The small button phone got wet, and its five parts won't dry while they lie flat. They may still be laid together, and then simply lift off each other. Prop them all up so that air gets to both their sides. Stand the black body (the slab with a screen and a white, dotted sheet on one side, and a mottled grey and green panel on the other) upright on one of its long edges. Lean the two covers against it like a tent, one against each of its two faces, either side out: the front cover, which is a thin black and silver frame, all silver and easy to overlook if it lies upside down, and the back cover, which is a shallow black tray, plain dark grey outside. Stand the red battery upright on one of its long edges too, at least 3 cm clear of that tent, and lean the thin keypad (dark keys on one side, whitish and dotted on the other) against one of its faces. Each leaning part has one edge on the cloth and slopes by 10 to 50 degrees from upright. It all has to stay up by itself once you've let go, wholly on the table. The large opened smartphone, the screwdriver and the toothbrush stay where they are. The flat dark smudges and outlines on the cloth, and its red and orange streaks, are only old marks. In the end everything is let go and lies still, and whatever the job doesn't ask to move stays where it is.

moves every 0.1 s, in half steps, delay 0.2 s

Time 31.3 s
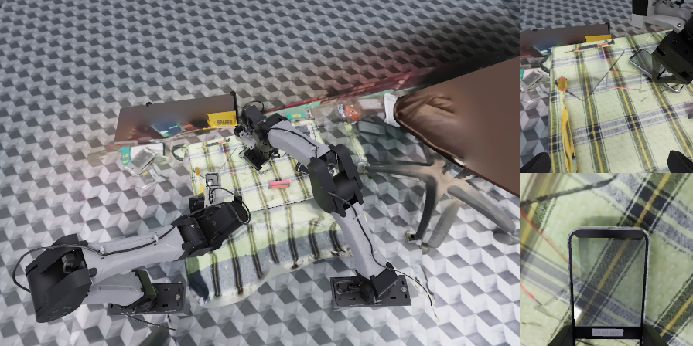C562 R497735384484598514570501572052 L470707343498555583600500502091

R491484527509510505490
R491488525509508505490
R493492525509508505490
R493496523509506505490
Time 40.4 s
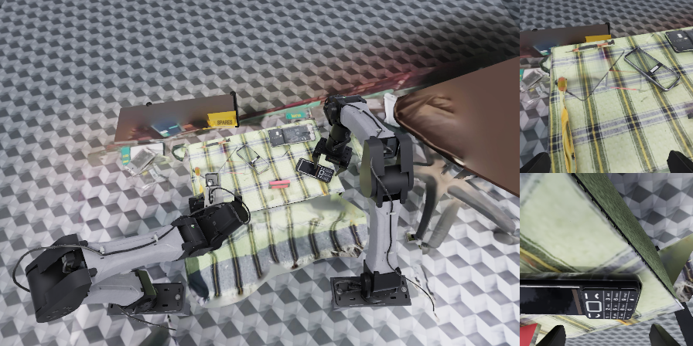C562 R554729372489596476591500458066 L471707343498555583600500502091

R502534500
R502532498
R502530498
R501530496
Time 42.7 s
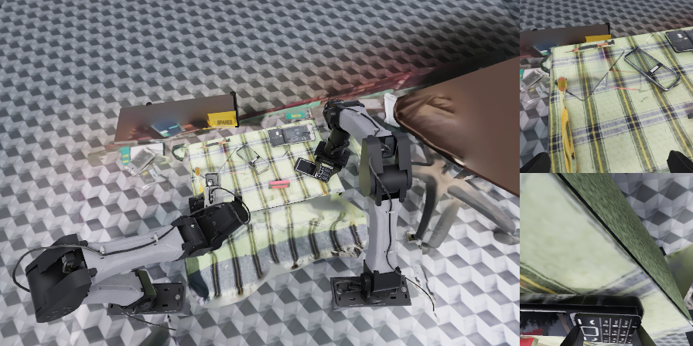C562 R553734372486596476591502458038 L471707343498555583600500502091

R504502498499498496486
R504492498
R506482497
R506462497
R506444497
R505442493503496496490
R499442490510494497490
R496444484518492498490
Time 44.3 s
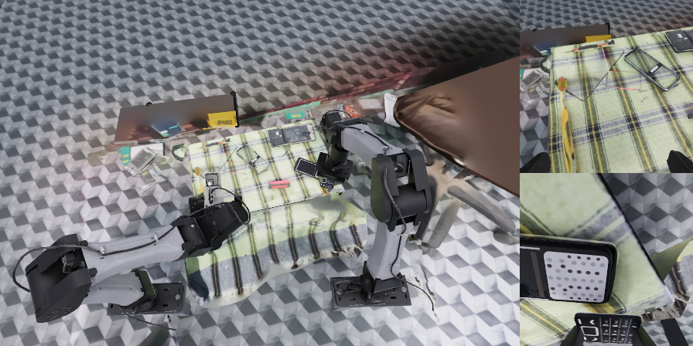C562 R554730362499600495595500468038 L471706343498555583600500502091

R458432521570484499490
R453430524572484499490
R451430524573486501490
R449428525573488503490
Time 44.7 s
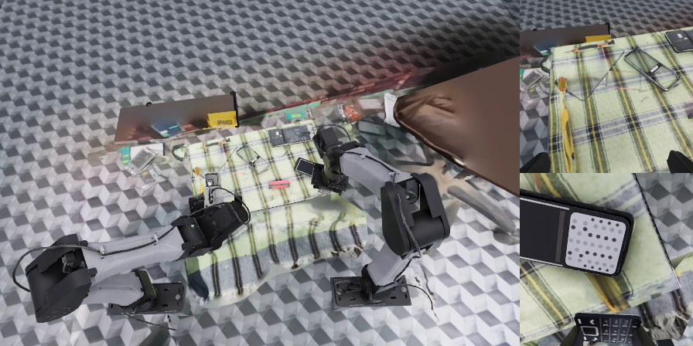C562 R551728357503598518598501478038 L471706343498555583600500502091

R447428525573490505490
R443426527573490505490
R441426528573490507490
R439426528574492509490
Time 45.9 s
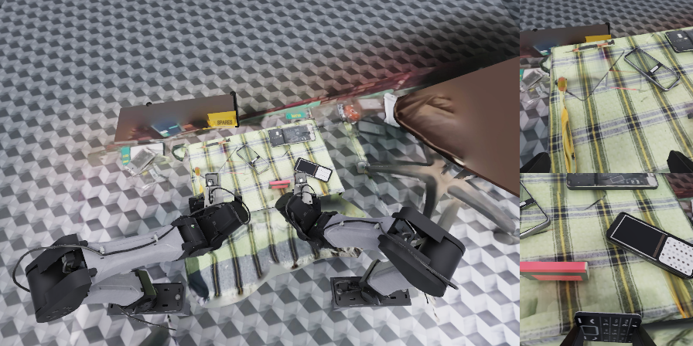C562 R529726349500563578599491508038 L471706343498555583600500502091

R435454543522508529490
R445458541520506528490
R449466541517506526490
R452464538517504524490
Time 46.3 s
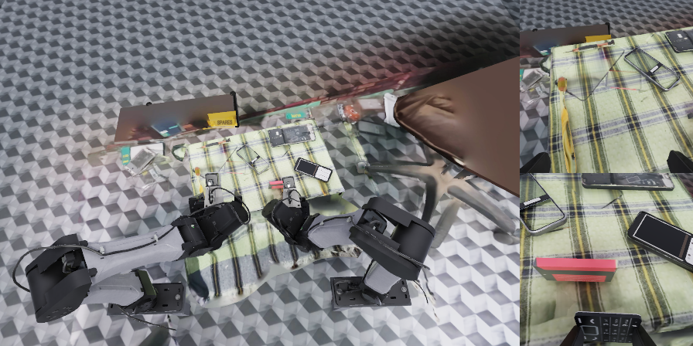C562 R523730350501559580599489506038 L471706343498555583600500502091

R454460536517504526490
R456462534515502524490
R460466531513502523490
R462470531511500521490
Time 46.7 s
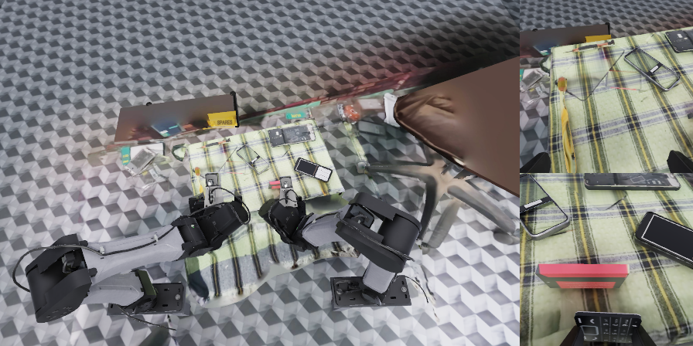C562 R521732352501557582599491505038 L471706343498555583600500502091

R464476531508500519490
R467476526506498517490
R469474522506498515490
R472474518504498514490
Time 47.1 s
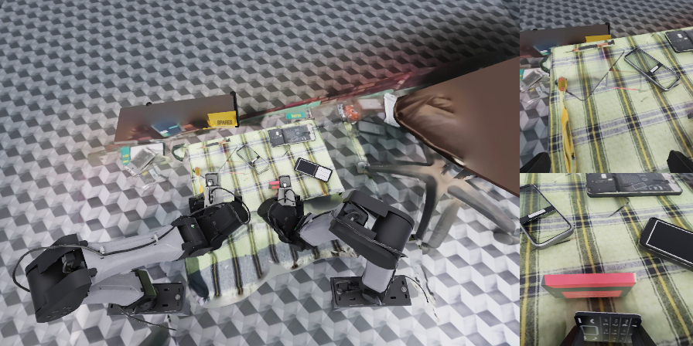C562 R519732354501555584600493503038 L471706343498555583600500502091

R472474518502496514490
R472474518502496514490
R472474518502496514490
R474476515503496512490
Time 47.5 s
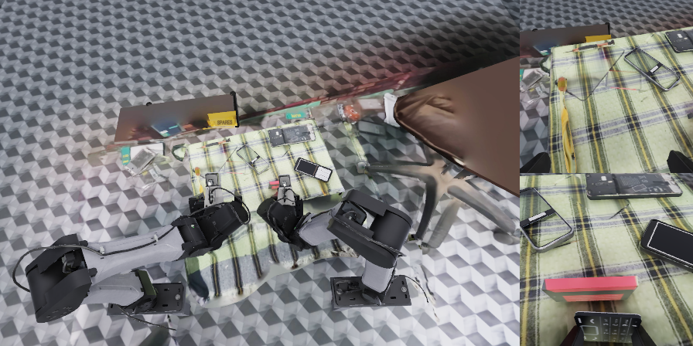C562 R519732355501554584600494503038 L471706343498555583600500502091

R477478509503498510490
R487484506503498508490
R492486503503500506490
R496488502
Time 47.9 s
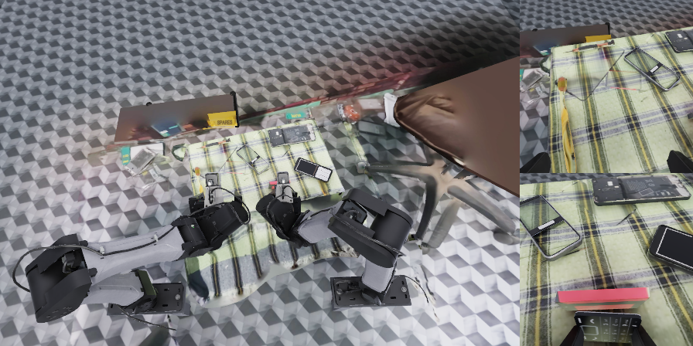C562 R517731357498554584600498504038 L471706343498555583600500502091

R496488502
R496488502
R496488502
R496490502
R496490502
R498492500
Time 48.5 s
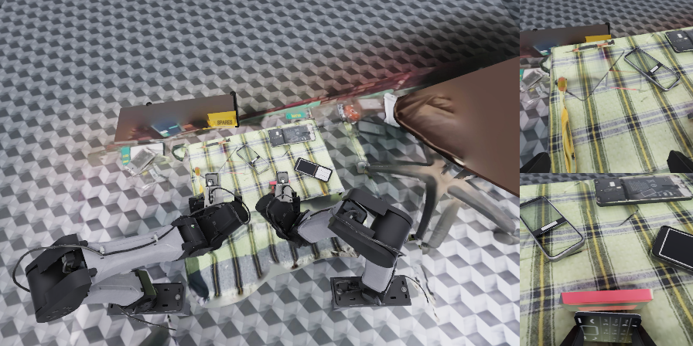C562 R516731357497554584600498504038 L471706343498555583600500502091

R498494500
hold
hold
hold
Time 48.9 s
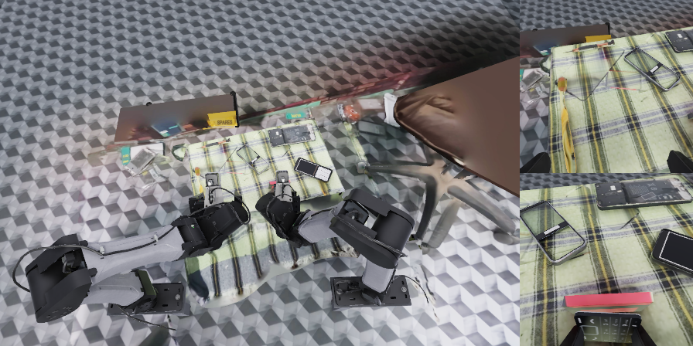C562 R516730357497554584600499504038 L471706343498555583600500502091

R501502506
R499504510
R497508510
R500514512
R503522510
R505528507
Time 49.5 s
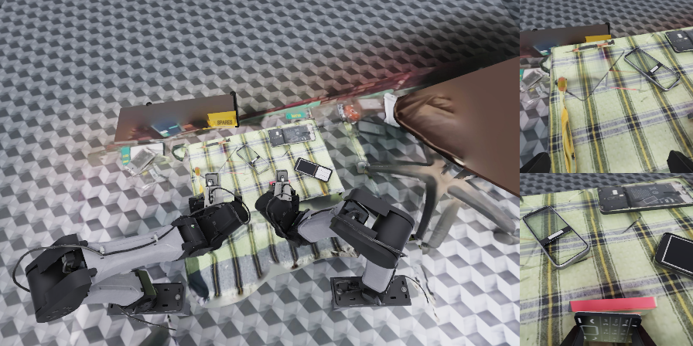C562 R515728358496552585600501504038 L471706343498555583600500502091

R504530503497498494490
R506530501495498493490
R506530499495498493490
R508530499495498491490
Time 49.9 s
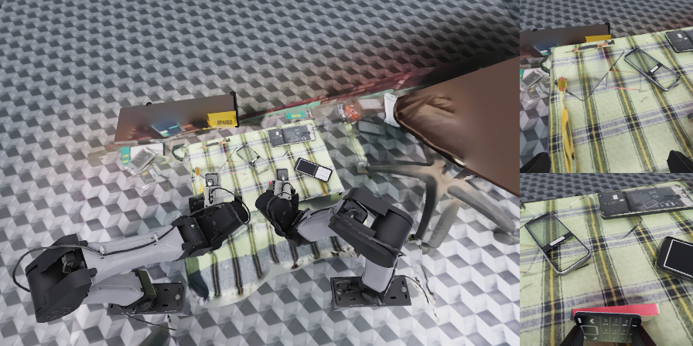C562 R514728359495551586600503503038 L471706343498555583600500502091

R508530499495498491490
R508526497495498493490
R504516498497498494490
R502508498
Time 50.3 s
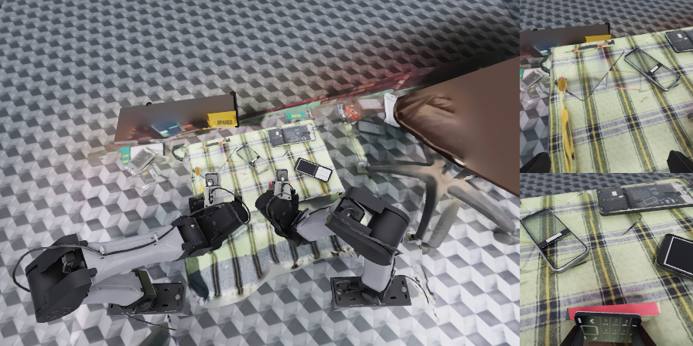C562 R515730359497552585600501503038 L471706343498555583600500502091

R502506498
R502504498
R502504498
R502504498
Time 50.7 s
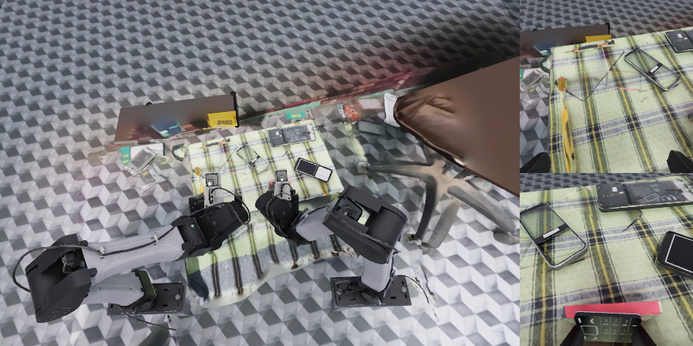C562 R515731359497552585600500504038 L471706343498555583600500502091

R502504498
R502504498
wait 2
R504504498
R504506498
R504510498
R504512498
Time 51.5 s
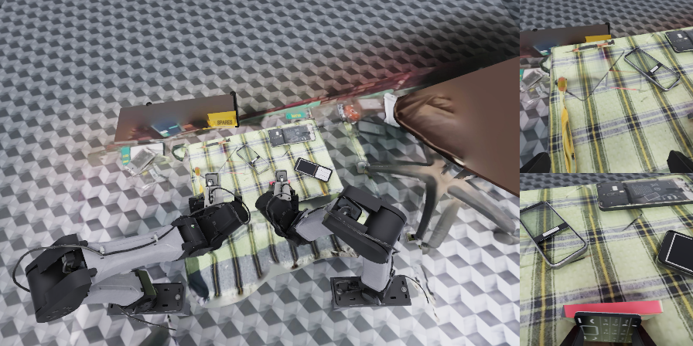C562 R515732359497553585600500504038 L471706343498555583600500502091

R506512497
R505508495
R505506495
R505506495
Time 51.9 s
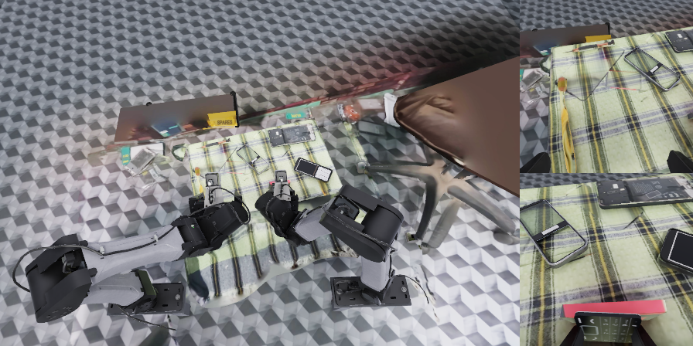C562 R515733359497552585600500504038 L471706343498555583600500502091

R507508495498500498523
R507508495498498498523
R507508495498500498517
R506506497
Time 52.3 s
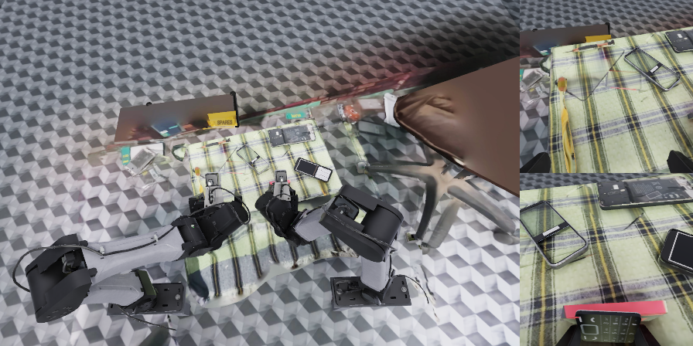C562 R515733359496552585600500504051 L471706343498555583600500502091

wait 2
R501496492
R498492484500498500500
R499484474
R502474466
R500454454
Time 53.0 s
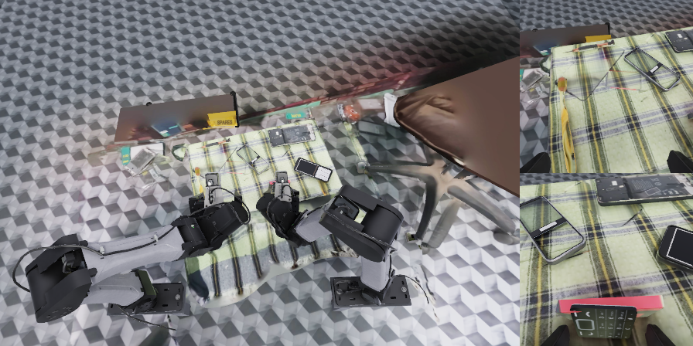C562 R516734358497553585600499505060 L471706343498555583600500502091

R501438445
R511444460496498497510
R521458477488492487510
R529472492479484480506
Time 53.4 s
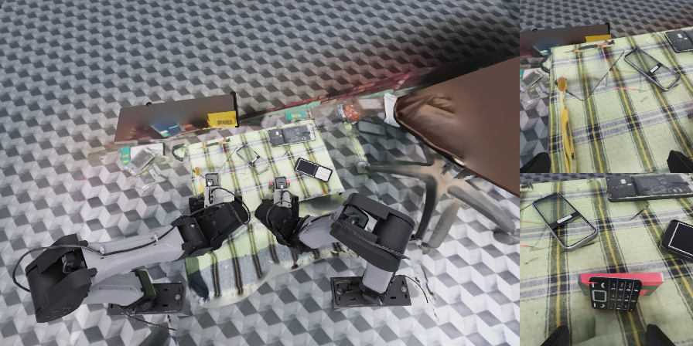C562 R513729352492554584600501509062 L471706343498555583600500502091

R526478497473474475500
R521474503469464476500
R511468509469458476500
R506462517469454478500
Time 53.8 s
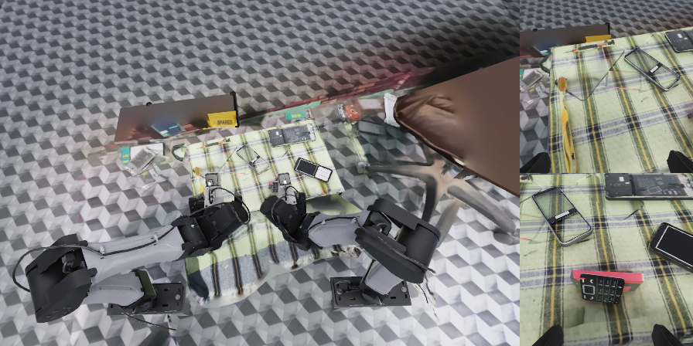C562 R518726351491561578599495515070 L471706343498555583600500502091

R504460520469452478500
R509462521467450476500
R511462521467450476500
R513464523465448478500
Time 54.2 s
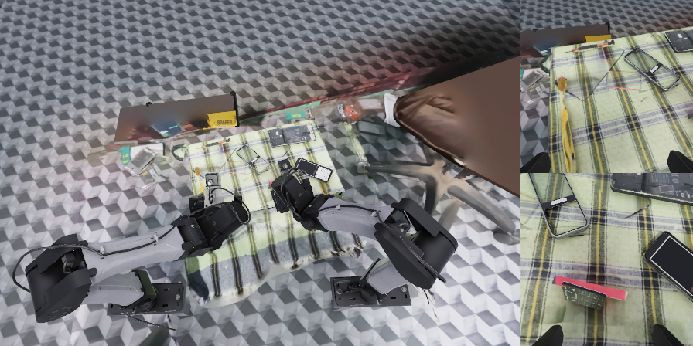C562 R522723356487574566594488531070 L471706343498555583600500502091

R517474520465448476500
R521488520461448475500
R524500513459448475500
R524498513457448475500
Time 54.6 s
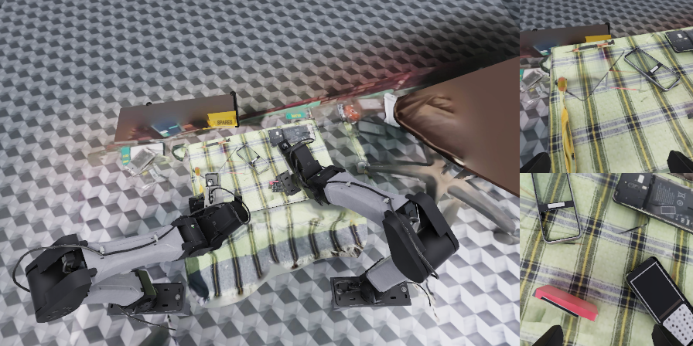C562 R525717365484583554585485550070 L471706343498555583600500502091

R524496513459448477500
R522498511459448477500
R525502505457450477500
R524506499457452477500
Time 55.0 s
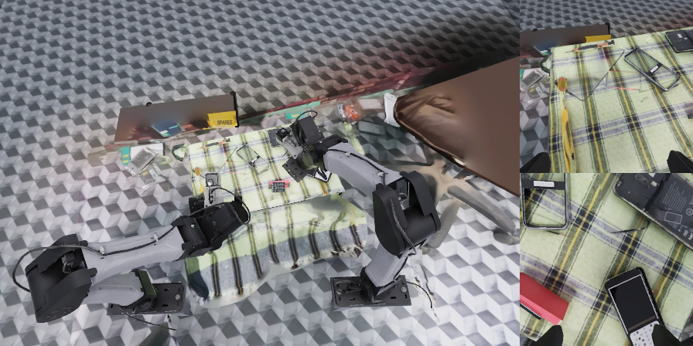C562 R530717374485592536572485568070 L471706343498555583600500502091

R526508495457454477500
R522510485459458481500
R522510481460462483500
R517514474466472488500
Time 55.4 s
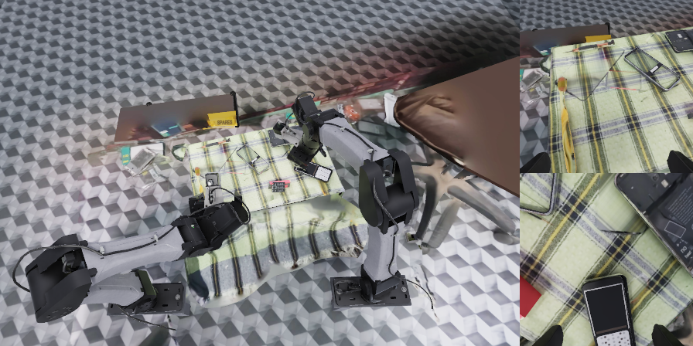C562 R533719381491598520555488583070 L471706343498555583600500502091

R513514472475482493500
R510512468481488496500
R505508475486492500500
R505510477486496500500
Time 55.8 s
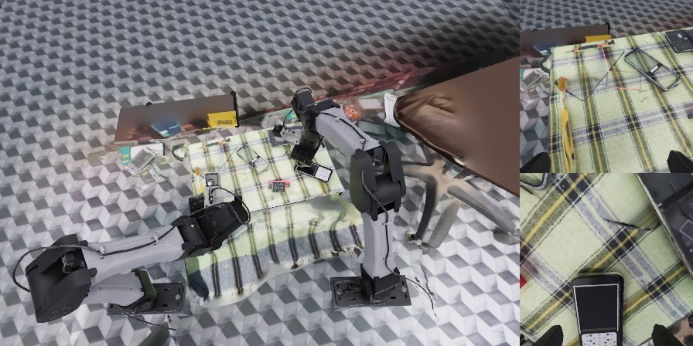C562 R535723383495599510544494589070 L471706343498555583600500502091

R505516479486498500500
R504520481486498500500
R502518482488498500500
R502510482488498502500
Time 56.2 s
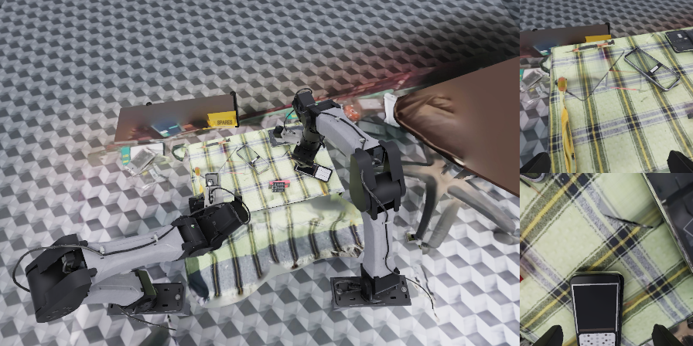C562 R536724383496600508543494590070 L471706343498555583600500502091

R500504482490498501500
R500504482490498501500
R497504480490498501500
R497504480490498501500
R498502482490498501500
R500502484492498501500
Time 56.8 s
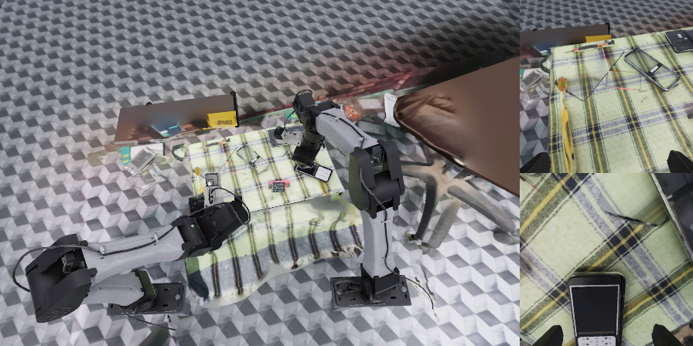C562 R537726382496600507542495590070 L471706343498555583600500502091

R500502486492500501500
R501498490
R501498494
R502498498
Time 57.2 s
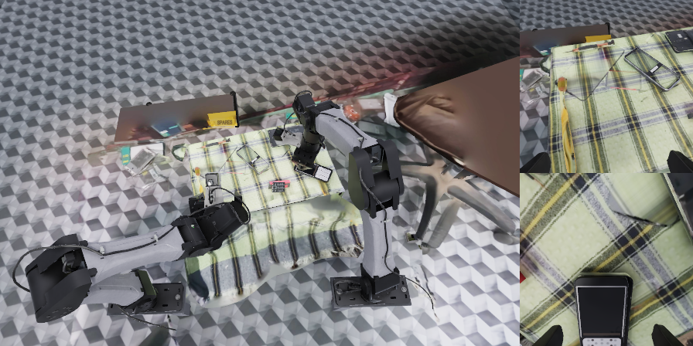C562 R536726381495600504542498591070 L471706343498555583600500502091

hold
R501496504
R501496504
R501496504
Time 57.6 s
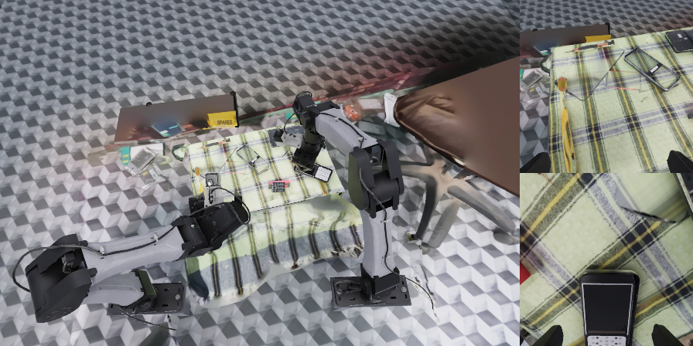C562 R536726380495600502542500591070 L471706343498555583600500502091

R499498504
R499496504
R499498504
R499498504
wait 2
R492512503
R486522502
R484526502
R484530504
R486528504
R488530503
R488528500
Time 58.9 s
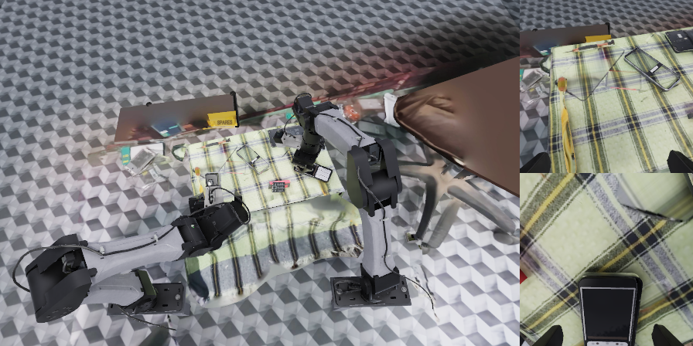C562 R537729380496600501542501591070 L471706343498555583600500502091

R489532495
R491536495
R491534493
R491532493
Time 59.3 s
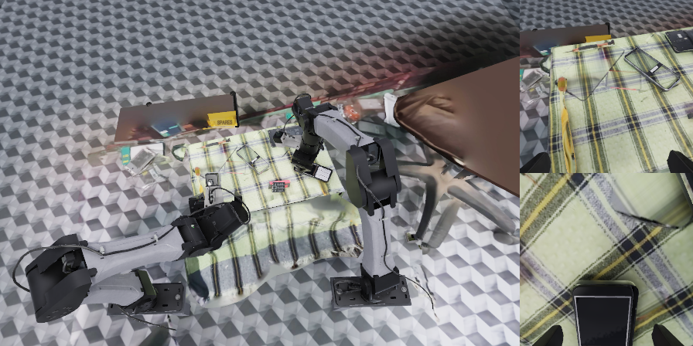C562 R536730381495600502542500591070 L471706343498555583600500502091

R491528495
R491524495
R491522493
R493520493
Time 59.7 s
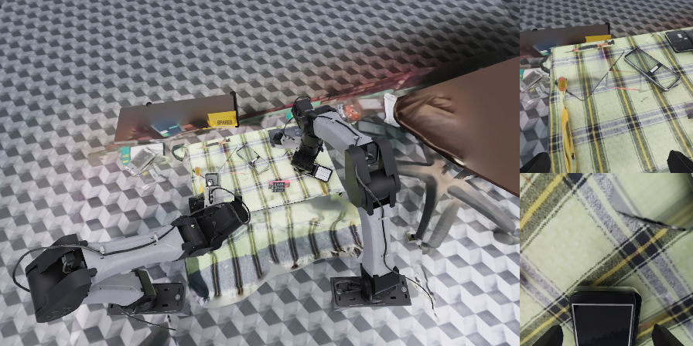C562 R536732381495600502542500591070 L471706343498555583600500502091

R493518491
R493518491
R493514493
R494508499
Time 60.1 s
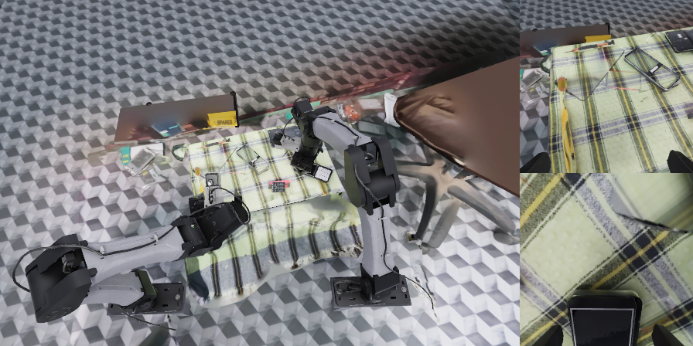C562 R536734381495600502542500591070 L471706343498555583600500502091

R498502502
hold
hold
hold
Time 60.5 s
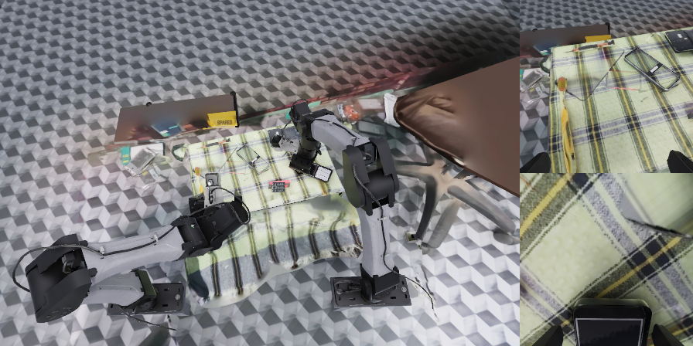C562 R535735380495600503542500591070 L471706343498555583600500502091

hold
hold
R502498500500498498462
R502498500500498498462
R502498500500498498479
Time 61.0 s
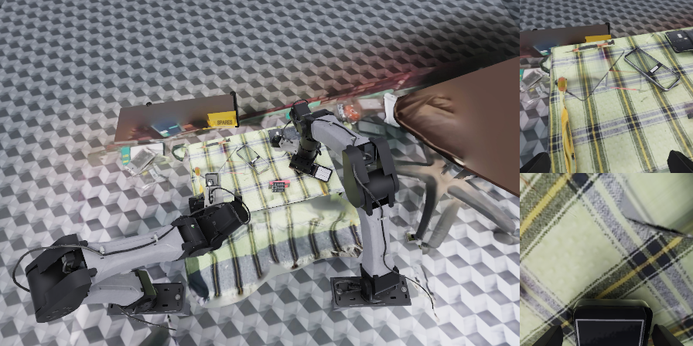C562 R535735380495600503542500591062 L471706343498555583600500502091

R502500500498498498486
R500500500500498498486
R500500500500498498486
R502490500
R502480500
R502460498
R502440498
R492430503496508513490
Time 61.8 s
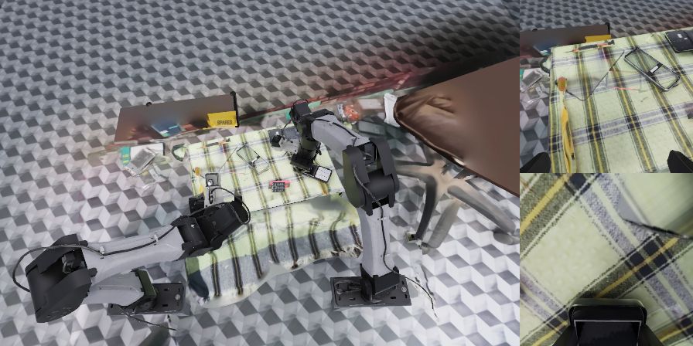C562 R535735380495600503542500591047 L471706343498555583600500502091

R485426506489516526490
R460422505485522538490
R444422503482528547490
R427432497477526545490
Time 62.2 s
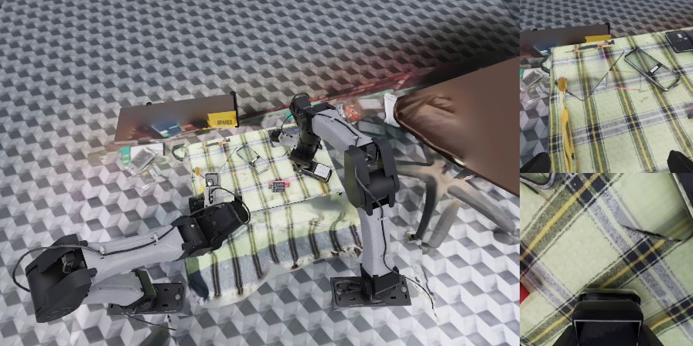C562 R533728381490599501544503590047 L471706343498555583600500502091

R416440490475524543490
R416446488477520539490
R414444489476520537490
R408440487478520537490
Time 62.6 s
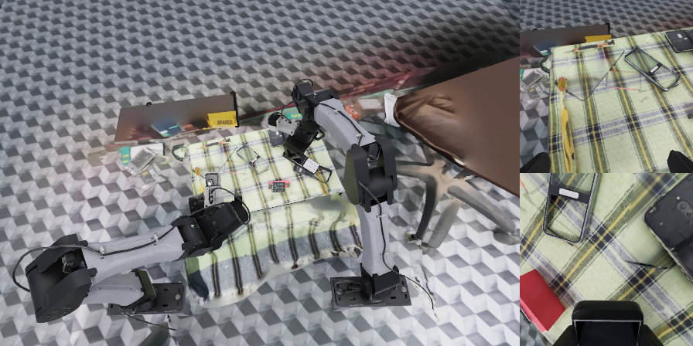C562 R524720384471596498552518584047 L471706343498555583600500502091

R402436494478520537490
R404436494478520537490
R403436496479520539490
R404438494479520539490
